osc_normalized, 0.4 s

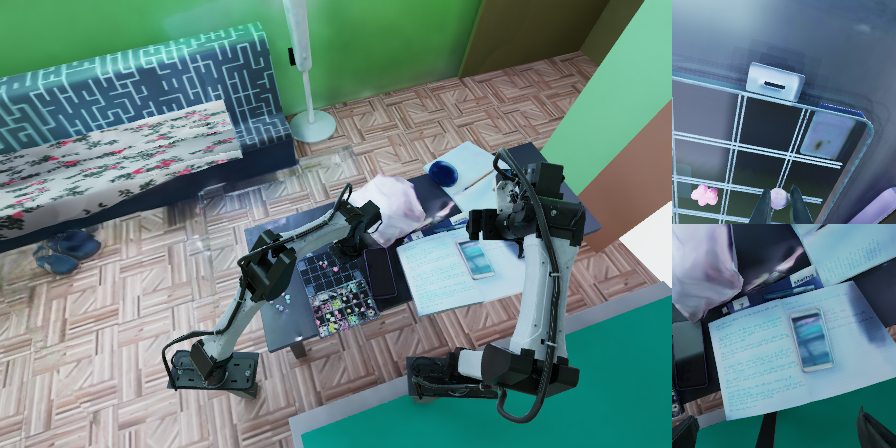R 277 -349 310, 47 1 -88, 2 -100 0, 92. L 327 -32 16, -1 -1 -100, 58 -81 0, 10. Camera -142 -20 993, 52 2 -85, 3 -100 -1

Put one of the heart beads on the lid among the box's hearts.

[0.000, 0.000, 0.000, 0.000, 0.000, 0.000, -1.00, 0.012, -0.028, 0.200, -0.079, -0.067, -0.006, 1.00]
